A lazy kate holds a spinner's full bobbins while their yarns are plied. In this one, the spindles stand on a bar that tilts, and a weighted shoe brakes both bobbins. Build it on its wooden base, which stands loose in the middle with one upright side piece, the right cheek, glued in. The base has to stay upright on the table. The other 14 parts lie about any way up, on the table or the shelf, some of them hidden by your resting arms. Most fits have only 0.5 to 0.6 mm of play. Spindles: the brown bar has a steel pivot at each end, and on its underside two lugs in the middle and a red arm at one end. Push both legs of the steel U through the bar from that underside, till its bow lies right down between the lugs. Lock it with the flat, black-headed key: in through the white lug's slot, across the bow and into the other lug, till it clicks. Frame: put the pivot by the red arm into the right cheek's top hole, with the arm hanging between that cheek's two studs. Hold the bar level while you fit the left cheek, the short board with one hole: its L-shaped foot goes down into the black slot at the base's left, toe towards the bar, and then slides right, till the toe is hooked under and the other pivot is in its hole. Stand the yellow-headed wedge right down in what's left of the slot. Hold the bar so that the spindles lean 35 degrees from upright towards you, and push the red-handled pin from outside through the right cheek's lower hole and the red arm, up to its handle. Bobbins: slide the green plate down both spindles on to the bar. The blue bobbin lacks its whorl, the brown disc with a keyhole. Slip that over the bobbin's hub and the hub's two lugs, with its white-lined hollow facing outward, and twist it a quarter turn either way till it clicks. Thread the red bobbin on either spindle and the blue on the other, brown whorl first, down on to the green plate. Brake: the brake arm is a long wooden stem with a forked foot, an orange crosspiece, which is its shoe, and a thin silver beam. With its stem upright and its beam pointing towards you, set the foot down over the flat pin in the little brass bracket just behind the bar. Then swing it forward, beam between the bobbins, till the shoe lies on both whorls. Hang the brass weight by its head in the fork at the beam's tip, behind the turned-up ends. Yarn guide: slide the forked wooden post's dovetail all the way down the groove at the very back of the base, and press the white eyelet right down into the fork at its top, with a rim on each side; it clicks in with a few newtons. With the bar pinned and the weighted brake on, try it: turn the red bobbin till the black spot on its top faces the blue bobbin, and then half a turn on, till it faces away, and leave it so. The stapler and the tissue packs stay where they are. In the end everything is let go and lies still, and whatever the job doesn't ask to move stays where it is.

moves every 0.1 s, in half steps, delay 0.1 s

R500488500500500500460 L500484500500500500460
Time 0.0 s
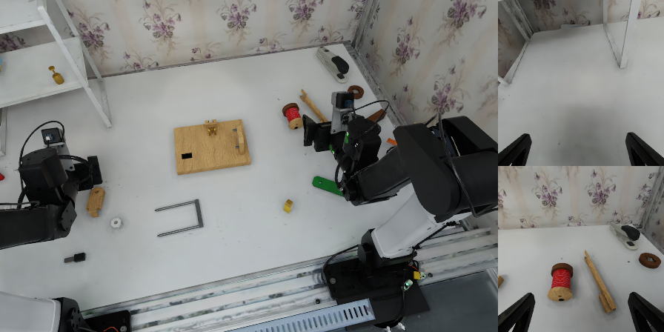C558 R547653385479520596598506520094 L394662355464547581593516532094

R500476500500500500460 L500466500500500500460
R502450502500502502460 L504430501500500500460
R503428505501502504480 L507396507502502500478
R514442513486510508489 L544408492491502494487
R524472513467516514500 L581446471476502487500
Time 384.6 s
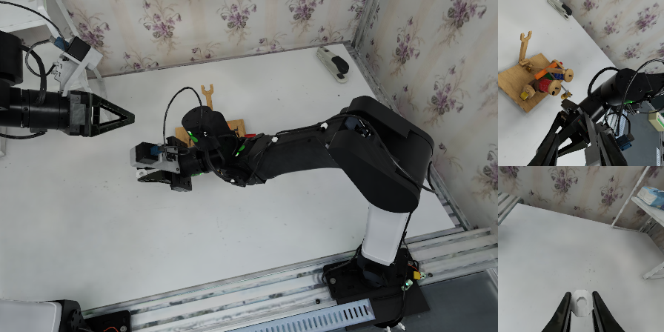C558 R447640334405531496486469594021 L449608343579552533561442445039

R564370529556474539490 L509492494493500495500
R551386520550474536490 L509492494495502495500
R542398514546476533490 L509492496497502495500
R531408510541480528490 L507492497
R523410508537482528490 L504492499
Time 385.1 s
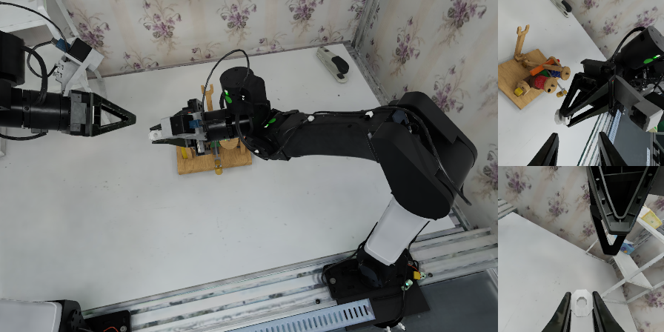C558 R456621342401513491485442580021 L450608342580551531560438449039

R518426501528488522490 L502496500
R515446499519492516490
R513466496512494511490
R513470498511496508490
R512472500509498508490
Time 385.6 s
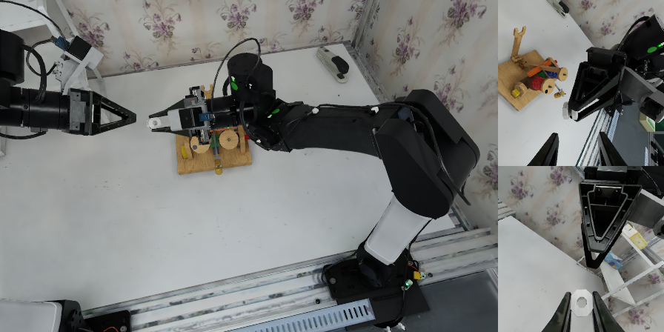C558 R457614343401506486485433573021 L450607342581550531559438448039

R511472504509500506490
R509474504507500505490
R506480501505500505490
R502492498
hold
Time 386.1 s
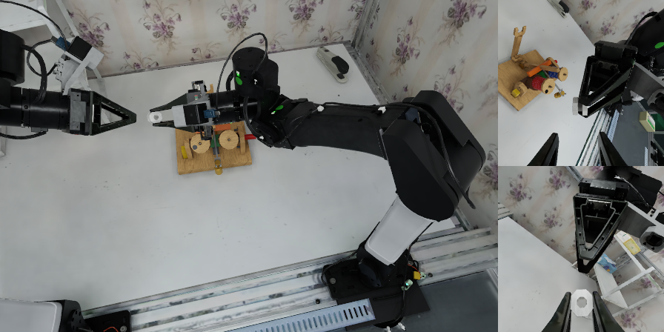C558 R459610343401503485487429570021 L450607342581550531559438448039

R500504500
R500506502
R500506500
R500506500
R500506500
R500506500
R500506500
R500506500
R500506500
R500506500 L511504504502502498500
R500506500 L521506508
R500506500 L526512511
R500504502 L522512512
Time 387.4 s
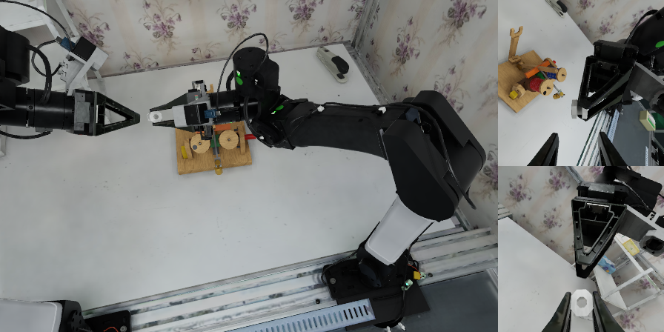C558 R459610343401503485487429569021 L453608342581550530557438446039

L515512515
L508508514
L506508513
L506508511
L508512512
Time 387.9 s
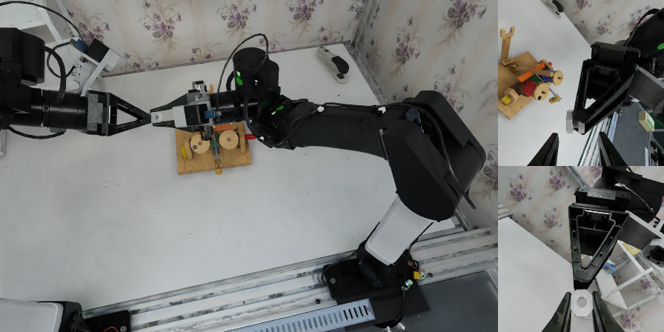C558 R459610343401503485487429569021 L456609343583549529556437446039

L510512512
L506510511
L500506508502494502500
L497504507502494502500
L495504505
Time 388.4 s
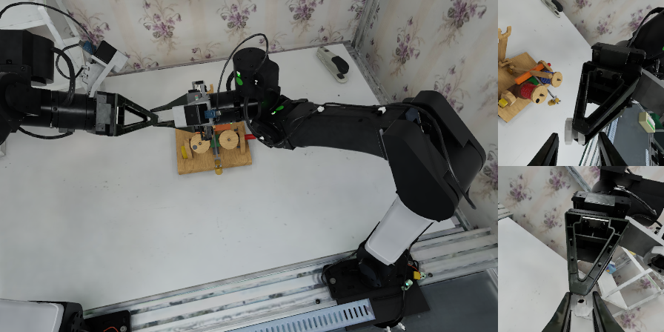C558 R459610343401503485487429570021 L458611344583548529556437446039

L495502505
L495502503
L495500503
L498496502
L498494500
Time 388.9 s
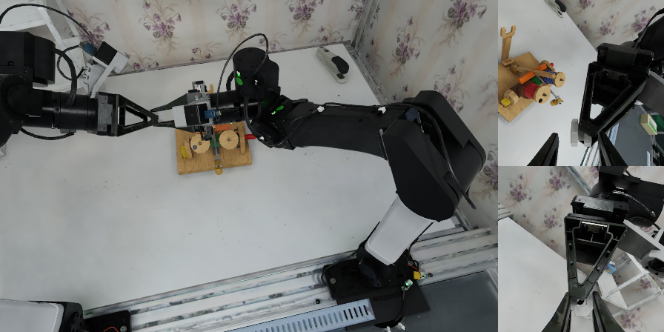C558 R459610343401503485487429570021 L458612345582549530557437447039

L498494498
L500496498
L500496498
hold
hold
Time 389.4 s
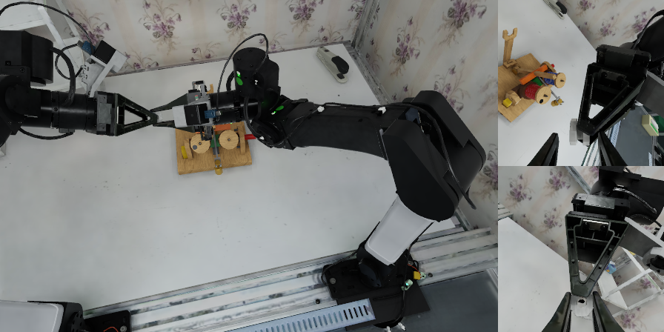C558 R459610343401503485487429570021 L458611345581549531558438447039

hold
L500500500500502500461
L500500500500502500461
L500500500500500500484
L500502500500500500485
L500502500500500500485
L500502500500500500485
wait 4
R500500498500500500514
R500500498500500500511
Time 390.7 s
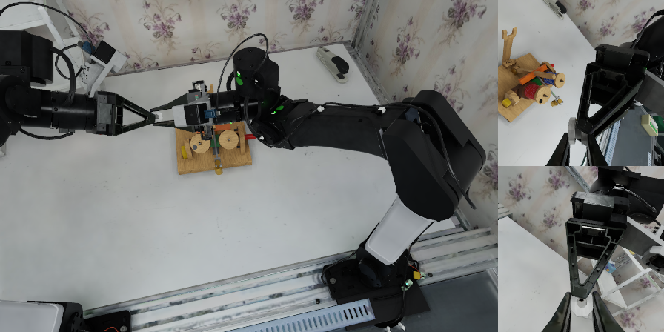C558 R459610344401503486488429570021 L458611345581549531558438447017

R500500498500500500509
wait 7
R518500501 L495492495
R536498505 L488486489504500499490
R568502509493508497500 L487478483506502499490
R594498510487516495500 L486470477506504499490
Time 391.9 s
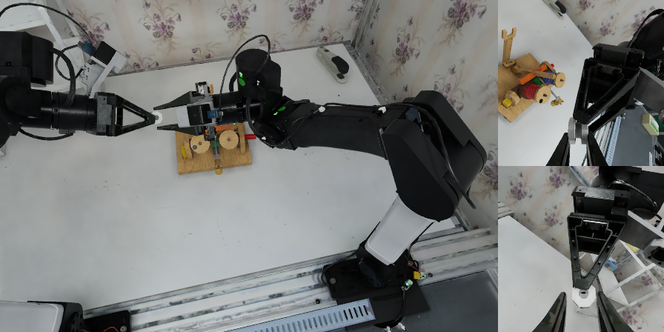C558 R462613345401505487488431571031 L457610344581549531558439445017

R619502505473528491500 L487468475504506499490
R633512505461536488500 L488464475505506497490
R641528509450544484500 L490462476507508495490
R644540516443550481500 L491462474507508495490
R643552518439554478500 L491460474509508496490
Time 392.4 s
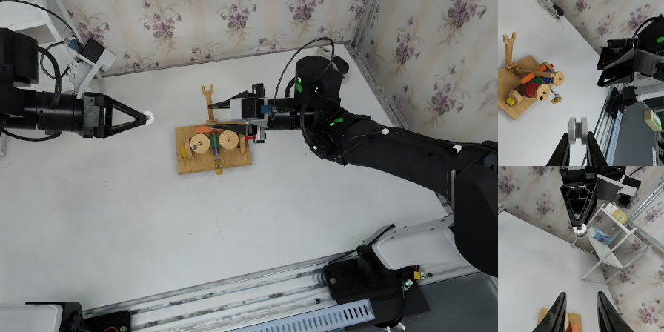C558 R487613346401509507501444583031 L455607341582549531557442442017

R643560518436554475500 L491458474509510496490
R644570514432554475500 L491450474515514495490
R645578510430554474500 L489444471522516494490
R638578500431548476500 L494448489532524492490
R627566494437544480500 L501456506540532492490
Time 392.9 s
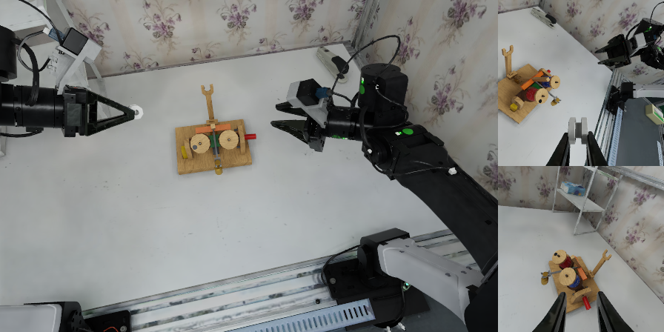C558 R517620352412528539532473591031 L453600338583545532553449432017

R607546486446534483500 L515478538542534492490
R590534479456526485500 L524506564540534492490
R568528476465516489500 L526522566532526494490
R552524475471512492500 L525518562528522493490
R527516477481502494500 L521508547524516494490
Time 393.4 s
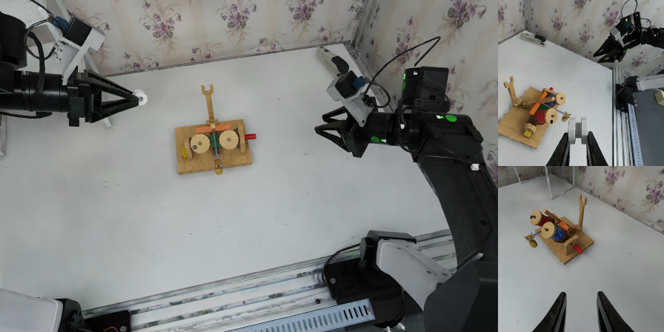C558 R540629354429551549556498583031 L455601348589537526539467414017

R508504481491498496500 L519506538520514494490
R499496485 L517506536516512493490
R500492490 L517508536512510492490
R499490494 L517514538509510494490
R499490496 L519516538507510493490
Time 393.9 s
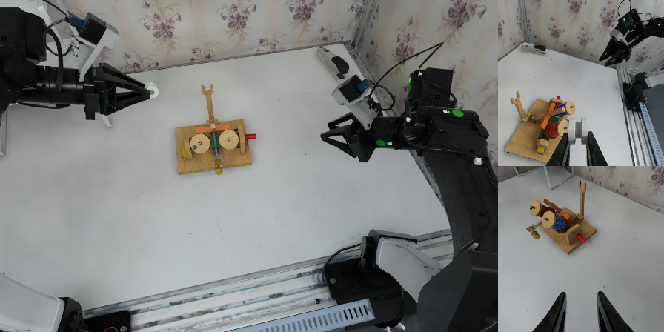C558 R541630352429554546556503583031 L457603354590534525535475410017

R500490498 L519518540507510493490
R500494498 L518516542509510494490
R500496498 L523520551511510494490
L525524560513512494490
L535542582517514495490
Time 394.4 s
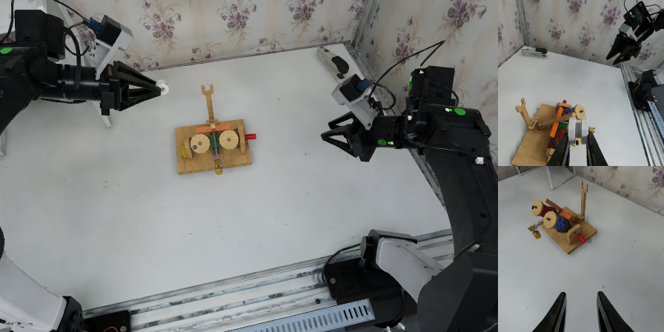C558 R541629351429554546555501583031 L460609362592533523531480407017

L540556599520516494490
L547570615522516494490
L547576623524516494490
L547572617522514494490
L543566606522514494490
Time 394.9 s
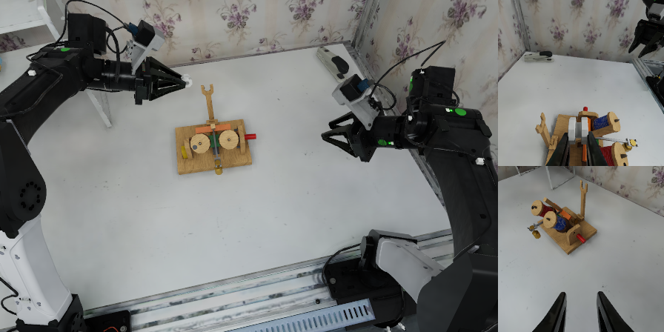C558 R541629351430554546555501583031 L467624382593530519524489404017

L537554585518512493490
L531548569513510494490
L523544541507508495490
L515544519503508494490
L509534504499506496490
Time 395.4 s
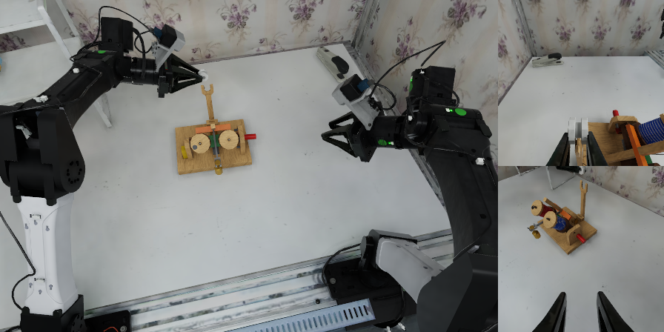C558 R541629351430554546555501583031 L473634397594528518520498402017

L508524502499506496490
L506524499495504495490
L507526497494504497490
L507526495493504497490
L507524495491504496490
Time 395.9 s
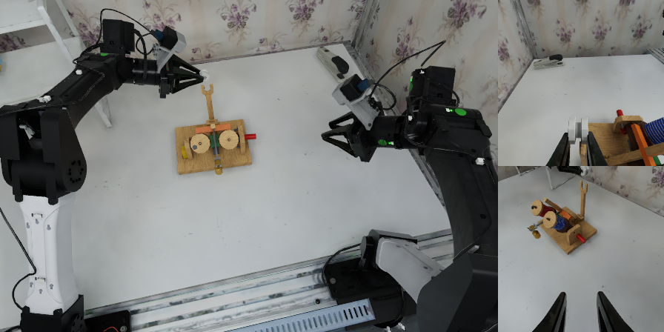C558 R541629351430554546555501583031 L473635398595527519519502402017

L505524497491504496490
L503522496492504498490
L502512498
hold
L500488500
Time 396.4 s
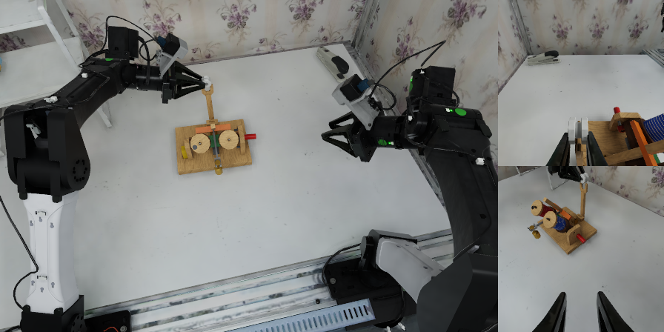C558 R541629351430554546555501583031 L474640398595526516517496402017

L500486500
L500490500
L500494500
L500494500
L500494502
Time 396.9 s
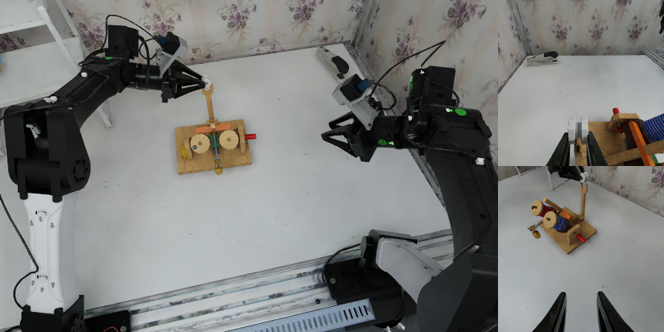C558 R541629351430554546555501583031 L474639398595526515517497401017

L500494502
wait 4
L500504500
L500506500498498500490
L498508502
L500510500
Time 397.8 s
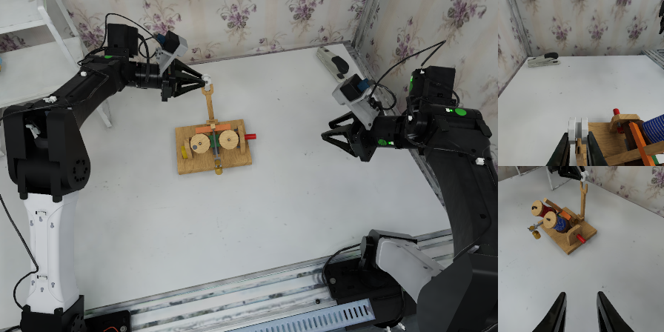C558 R541629351429554546555501583031 L474638398595526516517498401017

L498512500
L498514500
L498512500
L498512500
L498512498
